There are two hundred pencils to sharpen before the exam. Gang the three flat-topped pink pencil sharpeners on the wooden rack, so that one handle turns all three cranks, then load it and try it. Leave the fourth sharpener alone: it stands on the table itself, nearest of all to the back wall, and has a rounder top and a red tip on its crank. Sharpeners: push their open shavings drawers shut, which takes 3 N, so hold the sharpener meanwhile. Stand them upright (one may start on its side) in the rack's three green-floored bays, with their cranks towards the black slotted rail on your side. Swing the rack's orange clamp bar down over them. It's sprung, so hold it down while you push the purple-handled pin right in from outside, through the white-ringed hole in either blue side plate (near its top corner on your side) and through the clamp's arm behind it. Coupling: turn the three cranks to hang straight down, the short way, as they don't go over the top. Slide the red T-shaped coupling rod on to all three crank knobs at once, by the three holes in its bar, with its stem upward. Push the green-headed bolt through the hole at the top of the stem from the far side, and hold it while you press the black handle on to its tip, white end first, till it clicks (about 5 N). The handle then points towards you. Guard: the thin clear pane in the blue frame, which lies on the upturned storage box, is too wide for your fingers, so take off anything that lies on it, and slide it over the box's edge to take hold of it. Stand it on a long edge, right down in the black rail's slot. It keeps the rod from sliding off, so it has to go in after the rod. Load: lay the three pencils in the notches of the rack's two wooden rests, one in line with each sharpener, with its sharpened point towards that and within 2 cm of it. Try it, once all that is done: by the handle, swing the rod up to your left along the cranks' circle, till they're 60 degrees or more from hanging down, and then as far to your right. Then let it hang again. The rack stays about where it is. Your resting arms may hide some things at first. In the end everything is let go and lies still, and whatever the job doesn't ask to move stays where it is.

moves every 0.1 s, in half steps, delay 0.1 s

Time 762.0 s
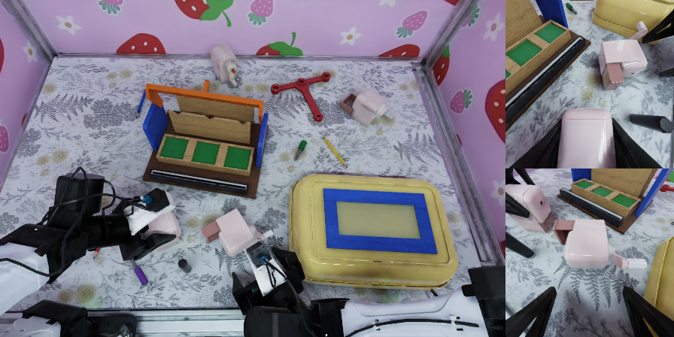C561 R505665285460555574586495550090 L459663302567568531541501409055

L499438527506484499490
L498438550510472498490
L497446563510462498490
L496454573510456499490
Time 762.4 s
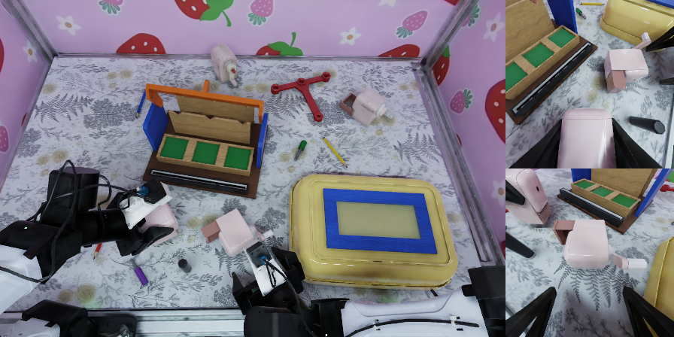C561 R505665285460555574586495550090 L458658304563568537549502413055

L495452584514452498490
L495446594518448498490
L494442598522446497490
L493438601524446496490
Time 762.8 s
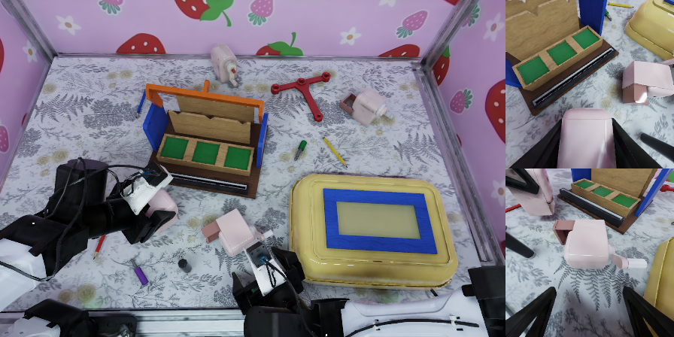C561 R505665285460555574586495550090 L458656313550570550568504427055

L491436601524444496490
L491432603526444496490
L491430601526444496490
L490430599526444496490
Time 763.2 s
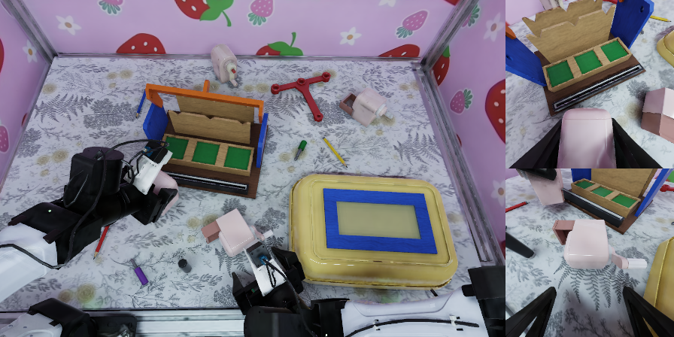C561 R505665285461555574586495550090 L458654321537569562582508443055

L488430600528444495490
L490432599528446495490
L490434599526448496490
L494444605524458496490
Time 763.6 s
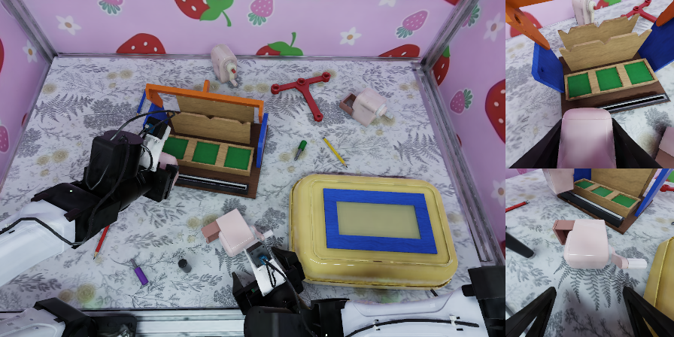C561 R505665285461555574586495550090 L458651332520567571593511464055

L496452604523468494490
L496458583521478495490
L500464572519486495490
L501462570519490495490
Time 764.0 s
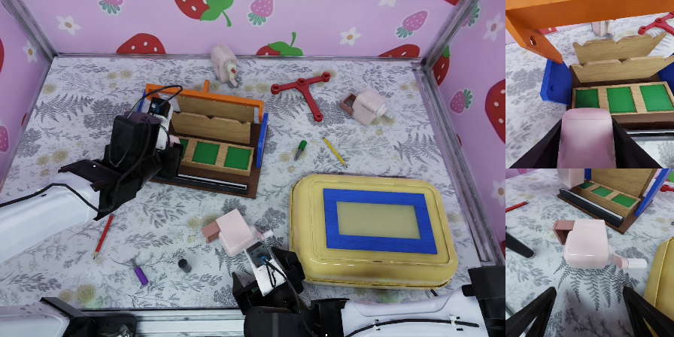C561 R505665285461555574586495550090 L459651343510566575596512476055

L504464571519492495490
L504462563519494495490
L503464553519496495490
L504466548519496495490
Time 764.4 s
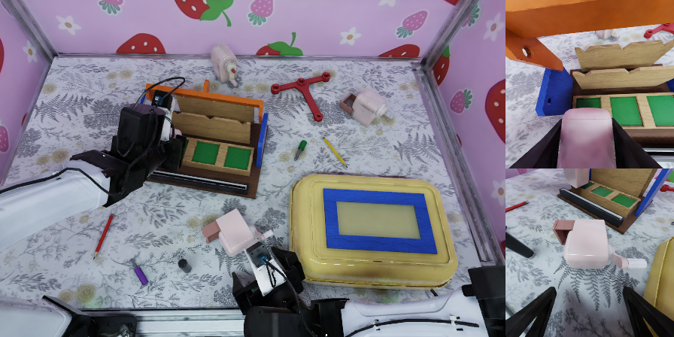C561 R505665285461555574586495550090 L459653349508565575597512479055

L506468546517496496490
L506468546517498496490
L505466544517498496490
L504470540516498496490
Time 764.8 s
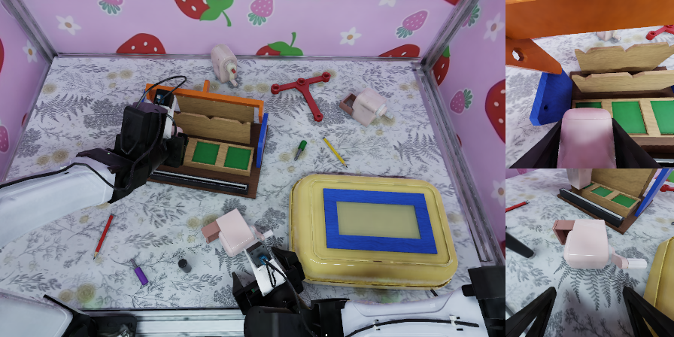C561 R505665285461555574586495550090 L459654351508564576597512479055

L504474538516498496490
L503474534514498498490
L501476529512498499490
L501476527512498499490
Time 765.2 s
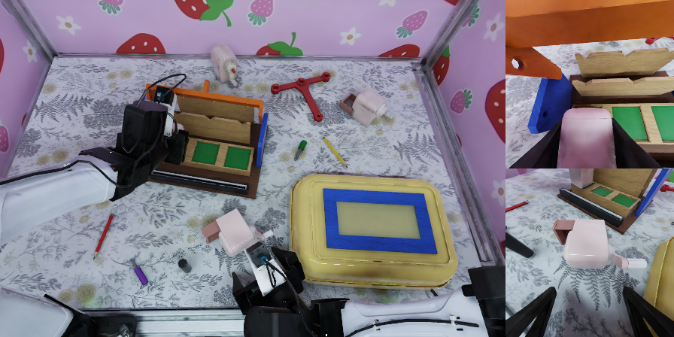C561 R505665285461555574586495550090 L460654353508563577597512480055

L500476525512498499490
L500476525510498499490
L500476523510498499490
L499476521510498499490
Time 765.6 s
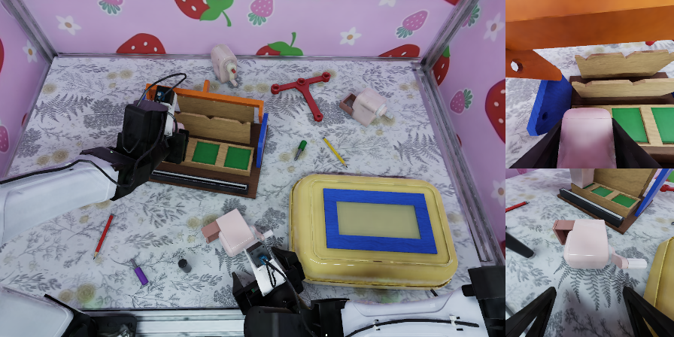C561 R505665285461555574586495550090 L460654354509562578597511480055

L498478517510500499490
L499480513508500500490
L500484508
L501490504
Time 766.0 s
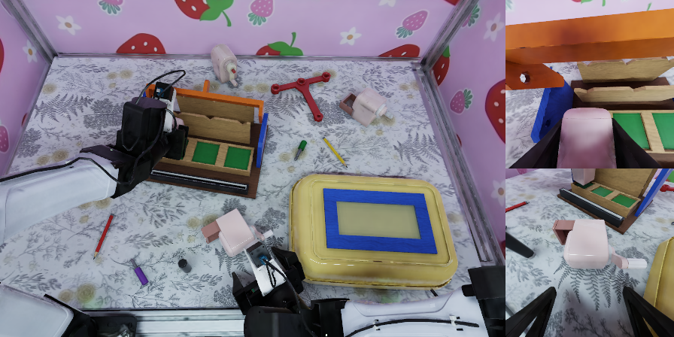C561 R505665285461555574586495550090 L460653356508560580597512481055

L500494500
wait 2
L500504498
L500510498
L498518499
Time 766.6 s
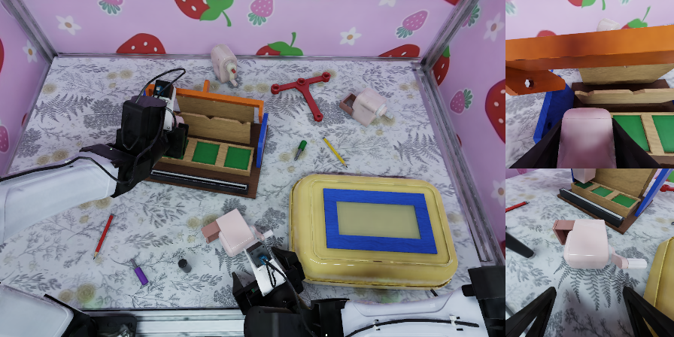C561 R505665285461555574586495550090 L460652356508559581597512481055

L498528499
L495532495
L494538491
L495536487494500501490
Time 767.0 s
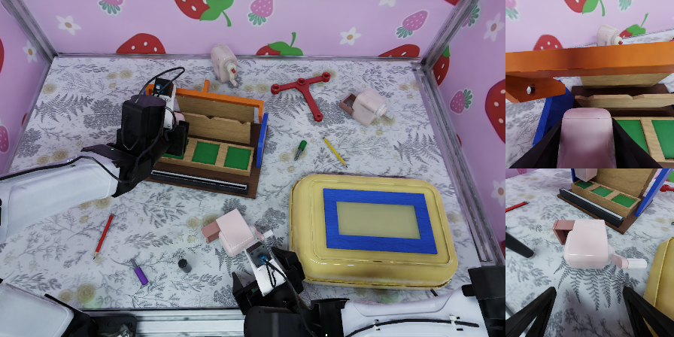C561 R505665285461555574586495550090 L460651358509556582598512481055

L495532489494500501490
L500530485492500502490
L504530483492502502490
L509530479492502502490
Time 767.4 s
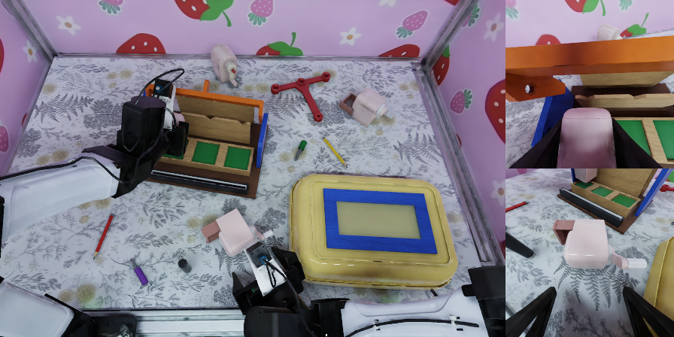C561 R505665285461555574586495550090 L460652358509556583598512482055

L511530477492500502490
L510530473492500502490
L509532469492500502490
L501532473492500500490
L495526479491498498490
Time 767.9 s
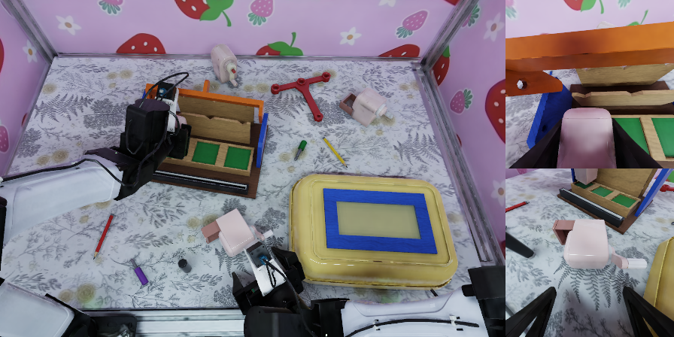C561 R505665285461555574586495550090 L461653357508557582597513481055

L492520485490498494490
L493520489488498493490
L496522491483500492490
L494520493481500490490
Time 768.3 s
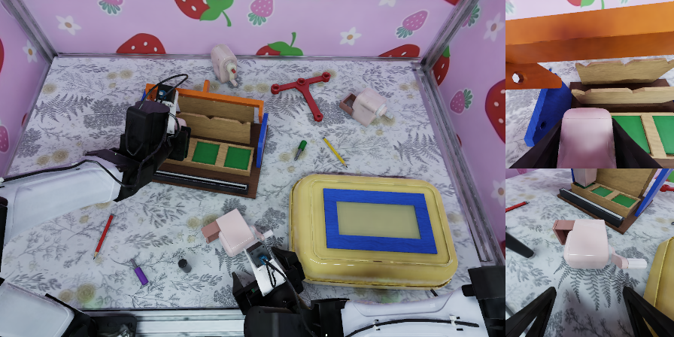C561 R505665285461555574586495550090 L461654356508558581597512481055

L498518499481500488490
L500520498480502486490
L500526494481502488490
L501532489479502491490
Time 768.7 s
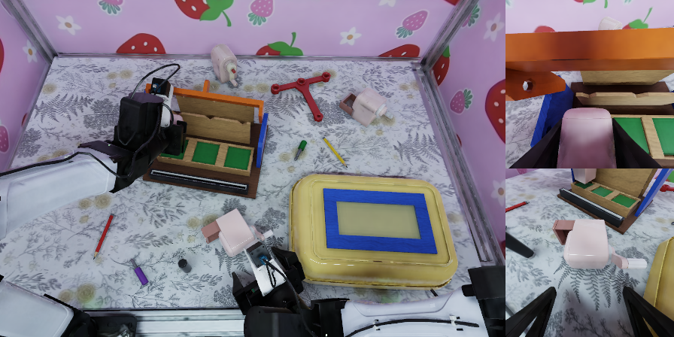C561 R505665285461555574586495550090 L459653358510560579598507482055

L505530486482502494490
L505526486486502495490
L505524486489502497514
L503522489489502497500
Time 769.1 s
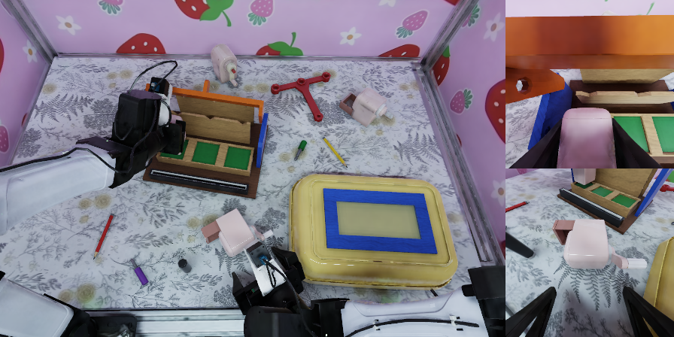C561 R505665285461555574586495550090 L459654358512563577598505481055

L501520487489500497514
L499518488489500497500
L498514478489500499500
L499508471489502499500
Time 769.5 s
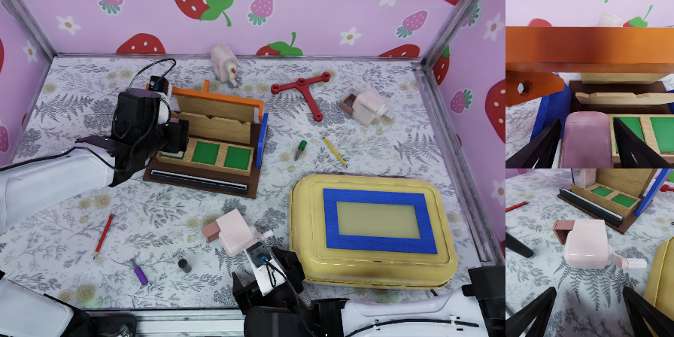C561 R505665285461555574586495550090 L459653358513563576598503481069

L497498464490502501500
L497486457492502500500
L496478452494502500500
L493480446492502500500
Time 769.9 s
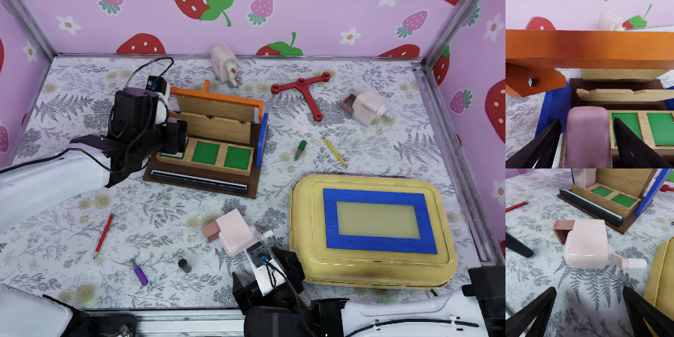C561 R505665285461555574586495550090 L459651356513564576598503481069

L491488438490502502500
L491496430489502507500
L495508431494506516500
L498516435501508527500
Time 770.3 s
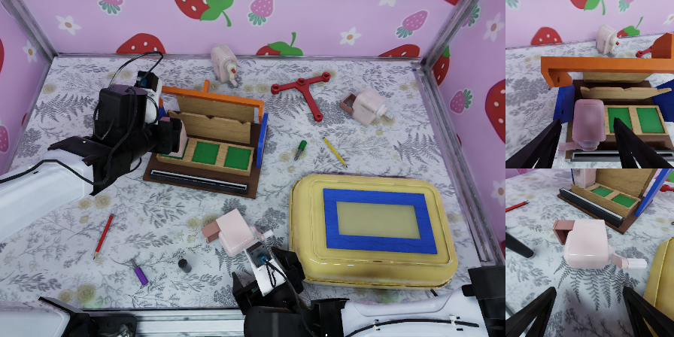C561 R505665285461555574586495550090 L458643351514562577598502481069

L496528445507510537500
L493530454514512546500
L487522466521512548500
L485512473527510551500
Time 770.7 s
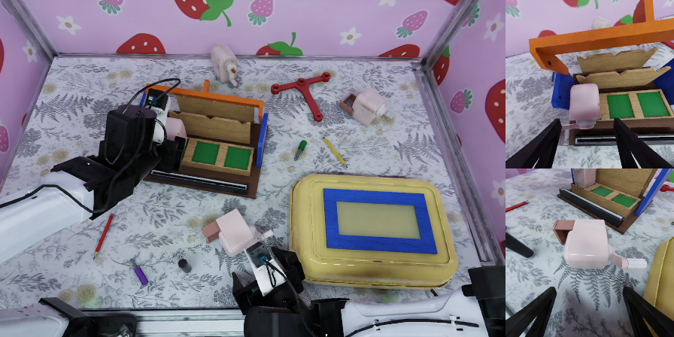C561 R505665285461555574586495550090 L459646344509561579595518475069

L482504478529510550500
L481500480530508552500
L475498482528506553500
L473496482528504553500
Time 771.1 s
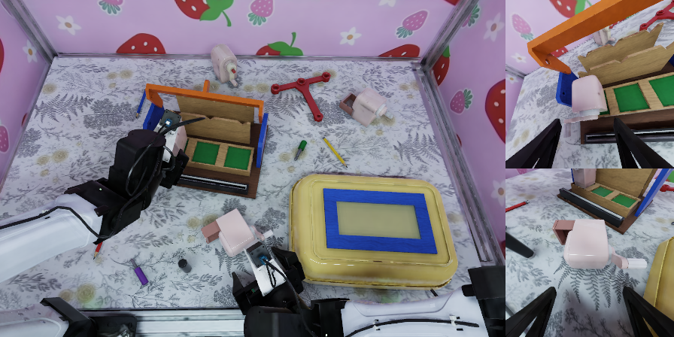C561 R505665285461555574586495550090 L457649341501552586587542473069

L468498481526502553500
L466498482526500553500
L465502482524498556500
L463508483523496556500
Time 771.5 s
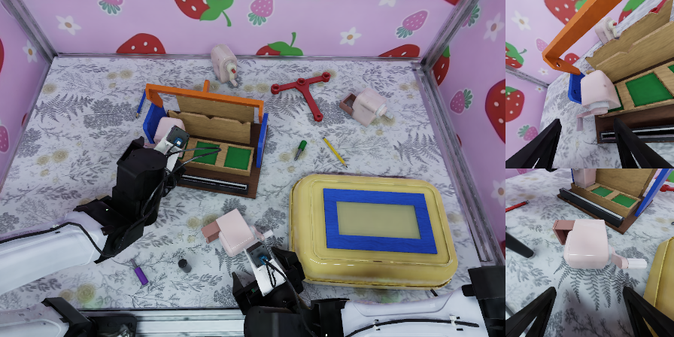C561 R505665285461555574586495550090 L453649339492539592573564479069

L460516481518494555500
L460514481517494551500
L458516482514494540495
L459518484511494528495
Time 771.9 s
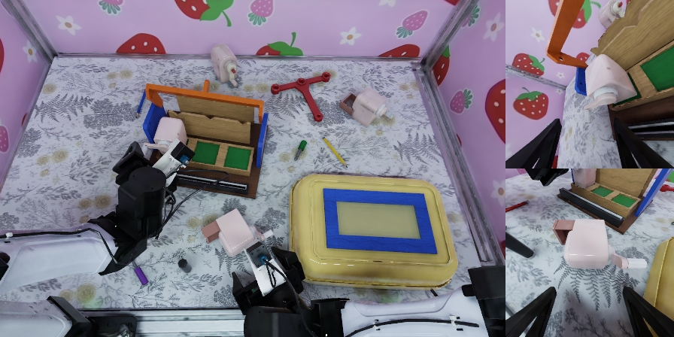C561 R505665285461555574586495550090 L448652337482528594555582485068

L466514486509496518500
L475510498507496511487
L484506508503498505487
L488510511501498504493
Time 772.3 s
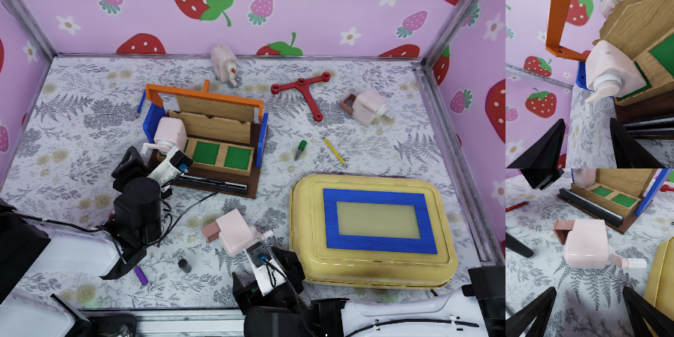C561 R505665285461555574586495550090 L444655337478522595548587490053

L493510512
L500510506
L501510506499504502485
L502510508497504503485
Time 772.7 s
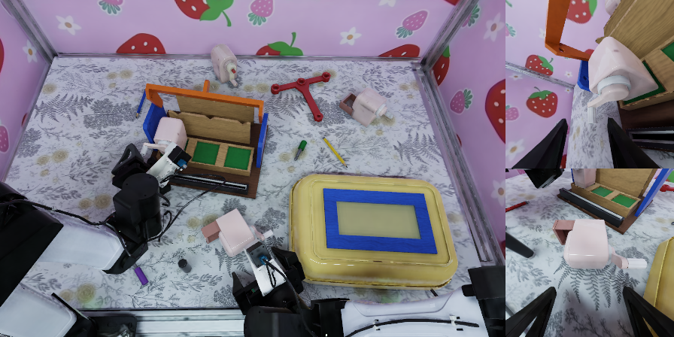C561 R505665285461555574586495550090 L443655340477521595548588492049

L501510512497502503493
L502510510497502503500
L500514502495502505500
L499516496493502506500
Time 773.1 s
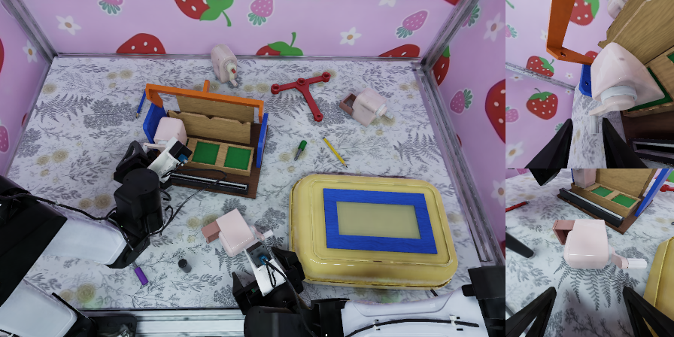C561 R505665285461555574586495550090 L444654342477520595548587493038

L499516494495502505500
L499514494495502503500
L499514494495502503500
L499512494495502503500
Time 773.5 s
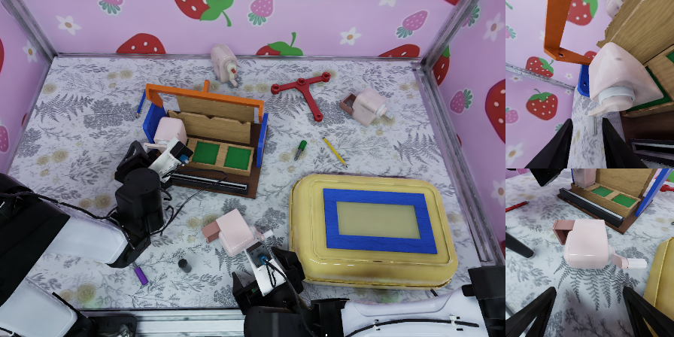C561 R505665285461555574586495550090 L444654342478520595547588492038

L497512495495502503500
L497512495
L496512493
L498510492
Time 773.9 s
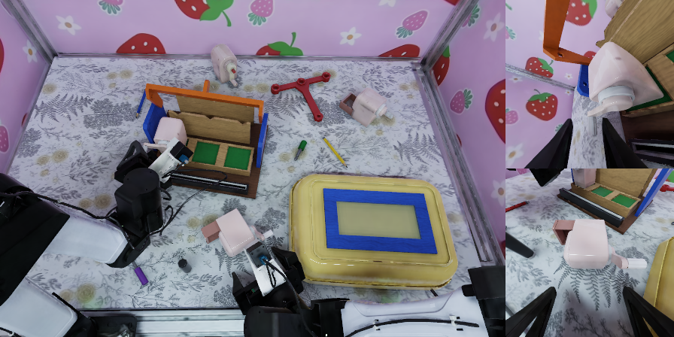C561 R505665285461555574586495550090 L444655342478521595547588492038

L499508494
L500504498
hold
hold
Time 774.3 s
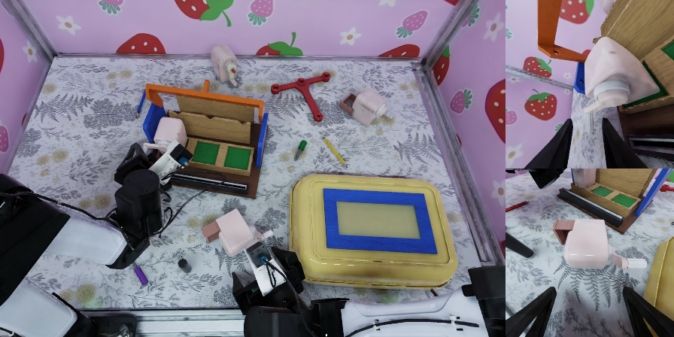C561 R505665285461555574586495550090 L443656342478522595546588490038

hold
L502500500
L504508499499500488500
L506514499497500480500
L510524499495500464500
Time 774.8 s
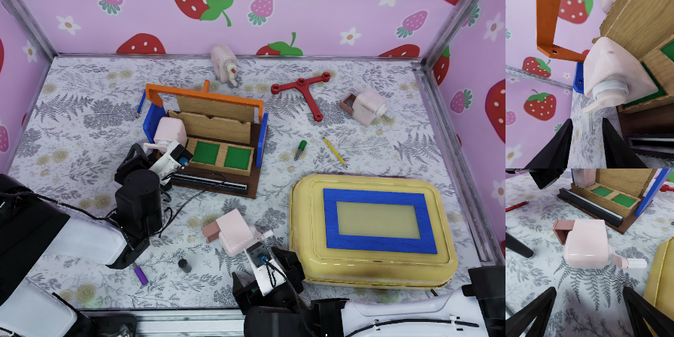C561 R505665285461555574586495550090 L443656341479523595547588489038

L514526498494500454500
L513522501495498448500
L513516501496498443500
L513508503495498441500
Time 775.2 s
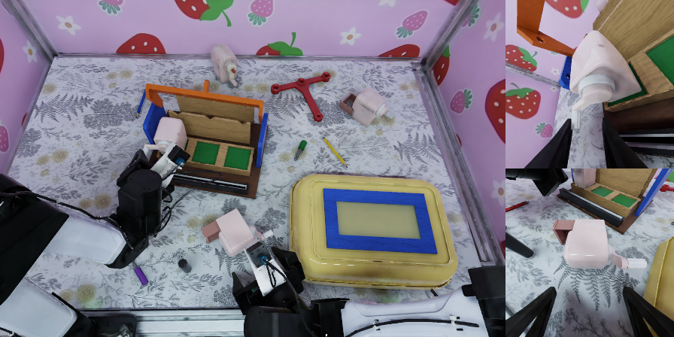C561 R505665285461555574586495550090 L445662341484531594562577485038

L515504502497498439500
L517502504495500439500
L519504503495500439500
L521504501495500439500
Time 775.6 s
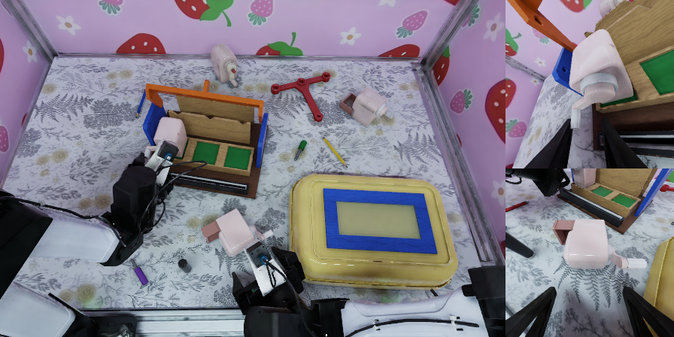C561 R505665285461555574586495550090 L446664340492538592580558483038

L521502501495500439500
L523500500495500439500
L523498500495500439500
L527498499493500442500
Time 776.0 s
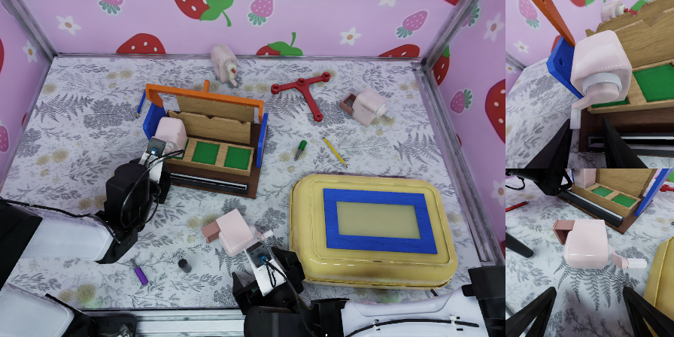C561 R505665285461555574586495550090 L449666340503543590593531482038

L531498498494500444500
L534496497497502455500
L534494497500502467500
L532492498500502477500
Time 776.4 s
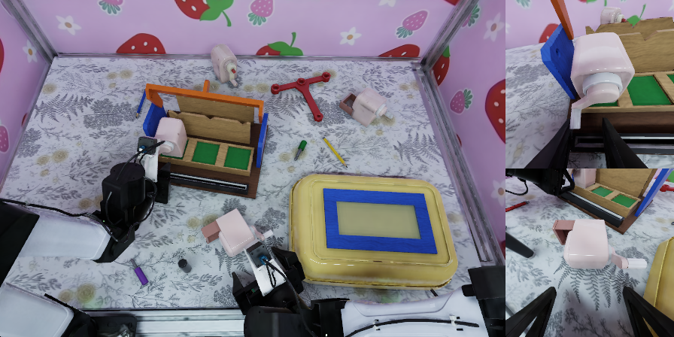C561 R505665285461555574586495550090 L452668340511545588598512482038

L529492499502500483500
L531492498503502487500
L531494500504502491500
L528494503504500493500
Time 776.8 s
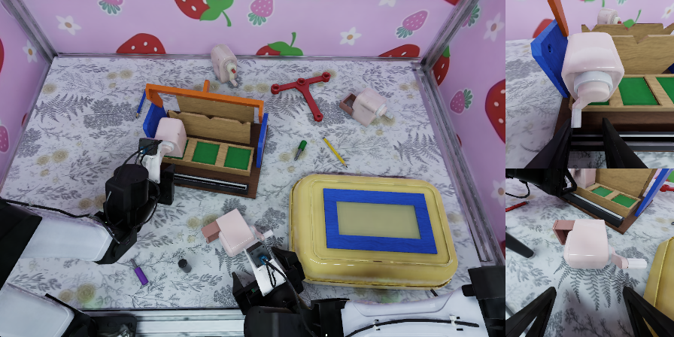C561 R505665285461555574586495550090 L455668338514546588598506481038

L522490505504500493500
L513486509507498494500
L509484510507498494500
L507484511507498496500
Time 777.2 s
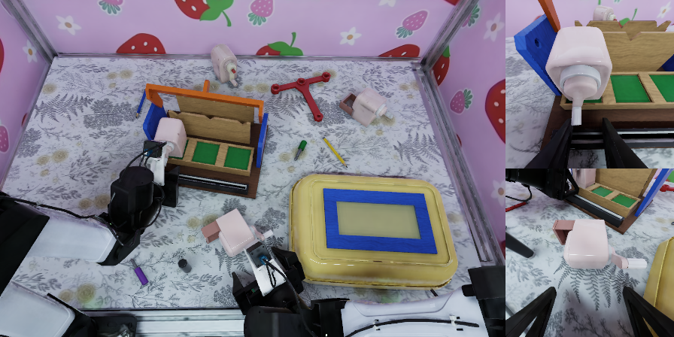C561 R505665285461555574586495550090 L457669338516546587598504480038

L507484511507498496500
L507484511507498496500
L506486509505498497500
L506488509505498497500
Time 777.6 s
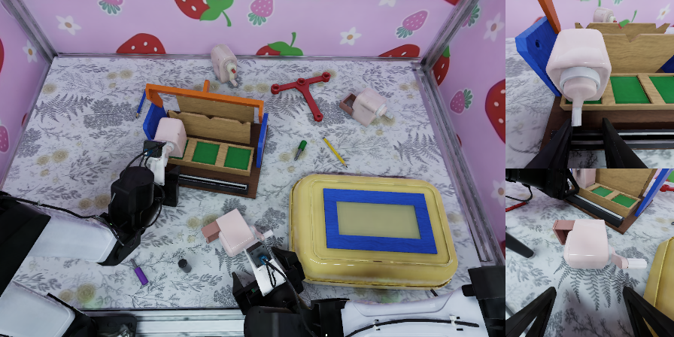C561 R505665285461555574586495550090 L458668338516545588598504480038

L504490507
L502492508
L501496504
hold
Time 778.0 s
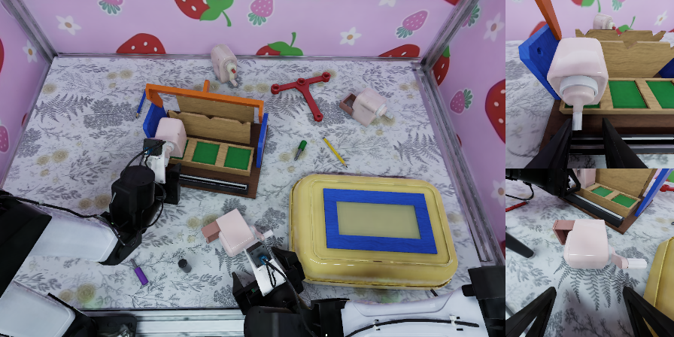C561 R505665285461555574586495550090 L458667339516543589598503481038

hold
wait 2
L500502498498500500491
L500502498498500500491
L500502498498500500494
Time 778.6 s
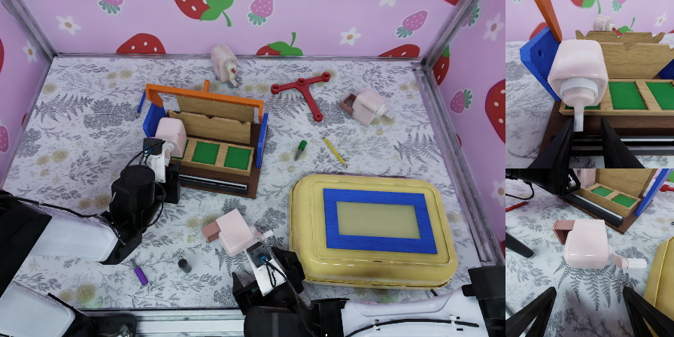C561 R505665285461555574586495550090 L458667339516543589598502481032

hold
hold
hold
hold
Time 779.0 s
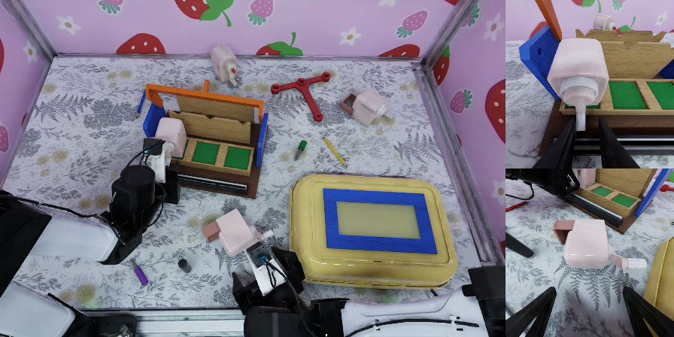C561 R505665285461555574586495550090 L458667339516543589598503481029

hold
hold
hold
hold
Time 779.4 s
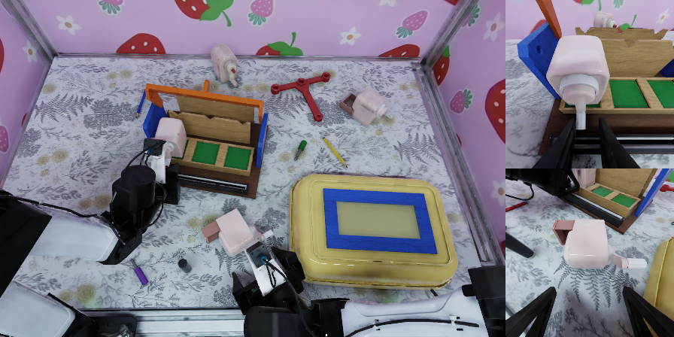C561 R505665285461555574586495550090 L458667339516544588598503481029

L500496502
L500496502
hold
L495498505
L488498509
L489498507
L488498509
L488498509
L490498509502500501495
L492498508502500501495
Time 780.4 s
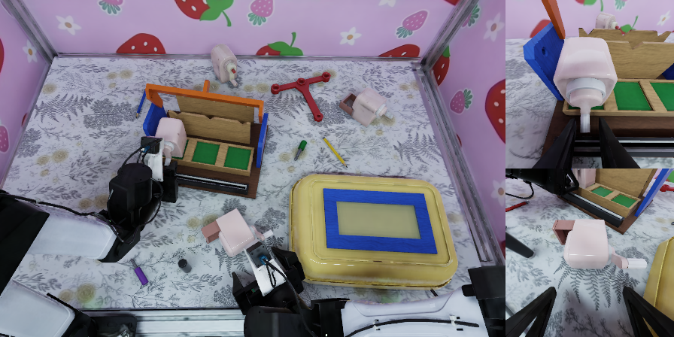C561 R505665285461555574586495550090 L457667340515544588598502482028

L497498505503502503495
L497498505503502503495
L497498505
L497500505
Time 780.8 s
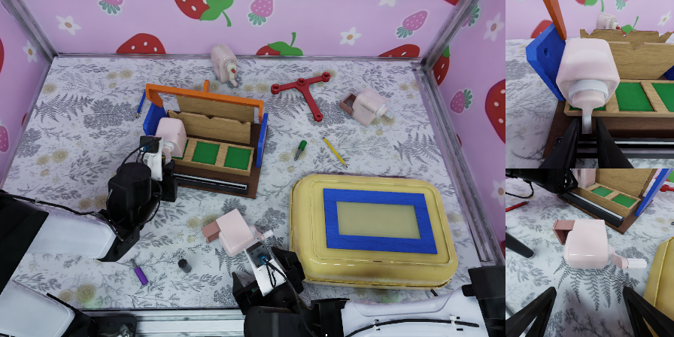C561 R505665285461555574586495550090 L457667340515544589598502482021

L497500505
L497502503
L498504500
L500506498498500500495
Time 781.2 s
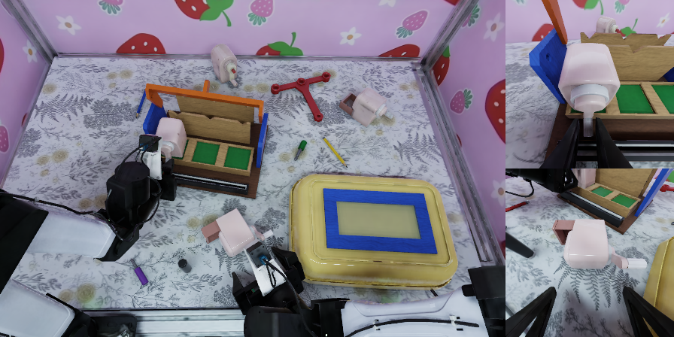C561 R505665285461555574586495550090 L456666341515543589598503482021

L500504498498500500495
L500504498498500500495
L500504498498500500495
L500504498498500500495
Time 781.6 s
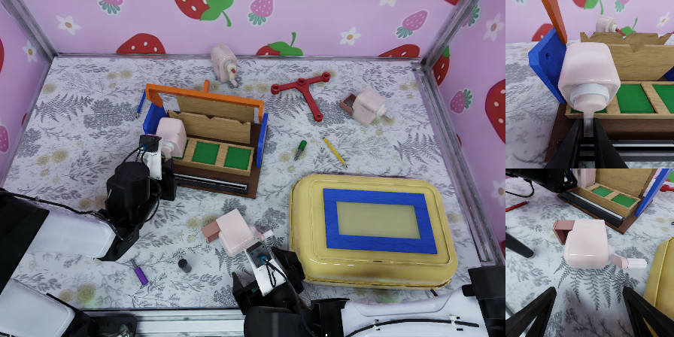C561 R505665285461555574586495550090 L456667341516543589598503481014

L500504498498500500495
L498504499498500500495
L500504498498500500495
L500504498
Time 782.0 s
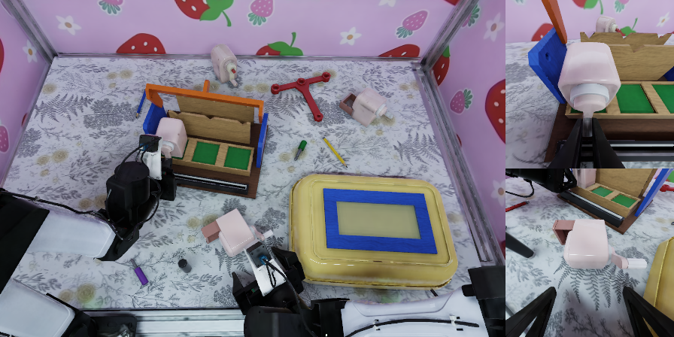C561 R505665285461555574586495550090 L456667341516543589598503481011

L500504494498500500508
L504502491
L503502487
L502502483
